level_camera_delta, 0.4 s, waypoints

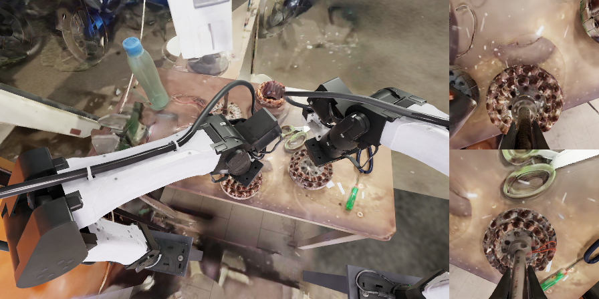R 207 540 242, -3 99 16, 94 -3 33, 16. L 10 549 216, 13 97 20, 76 3 -64, 15. Camera 647, -6 89 45, 100 6 0

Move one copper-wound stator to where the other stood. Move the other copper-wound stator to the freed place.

R496444512505498505484 L515415515506500492485
